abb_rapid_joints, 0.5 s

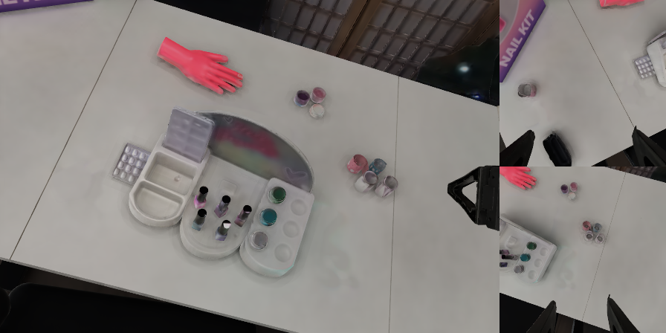R joints 12 82 95 -71 -5 -7, 325 -314 287, 49 20 -85, 36 -93 -2, 46. L joints -3 78 82 -66 11 19, 319 355 244, 46 -20 -86, -41 -91 0, 92. Camera 8 -13 711, 50 -6 -86, 24 -95 21
T_ROB_R: MoveAbsJ [11.9,82.1,94.6,-71.1,-4.9,-6.9], vmax, fine, tool0;
T_ROB_R: g_MoveTo 46.2;
T_ROB_L: MoveAbsJ [-2.6,78.3,82.2,-65.7,11.1,19.4], vmax, fine, tool0;
T_ROB_L: g_MoveTo 91.8;

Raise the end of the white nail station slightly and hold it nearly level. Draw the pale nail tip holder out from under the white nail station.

T_ROB_R: MoveAbsJ [21.3,89.9,95.3,-62.4,-8.6,-10.0], vmax, fine, tool0;
T_ROB_R: g_MoveTo 46.0;
T_ROB_L: MoveAbsJ [-8.8,83.5,76.7,-56.6,17.8,29.6], vmax, fine, tool0;
